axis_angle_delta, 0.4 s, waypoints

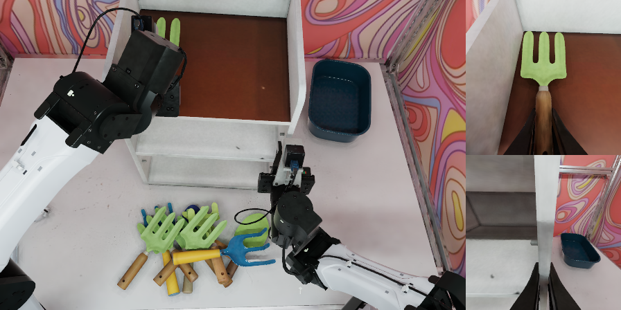R 336 -170 212, 100 -6 -5, -6 -100 0, 12. L 390 75 341, 75 -2 -66, -5 -100 -2, 22. Camera -18 -29 867, 46 -5 -89, -2 -100 5

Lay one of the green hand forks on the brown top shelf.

right rotation: 0.64 0.75 -0.16 0.3; gripper: 0.8
left position: -0.1 0.4 -1.3; rotation: 0.68 0.69 0.24 3.3; gripper: 2.0
